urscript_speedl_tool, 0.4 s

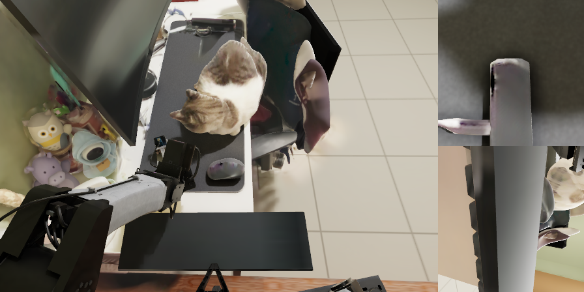R -39 652 73, 1 34 94, -1 -94 34, 93. L -159 679 338, -17 83 54, 95 0 31, 25. Camera 695, -4 84 54, 100 5 0

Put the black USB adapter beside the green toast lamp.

speedl(in_tool([0.000, 0.000, 0.000, 0.00, 0.00, -0.01]), a=5) # right
rq_move(0) # right
speedl(in_tool([0.000, -0.053, -0.130, -0.08, 0.01, 0.13]), a=5) # left
rq_move(200) # left
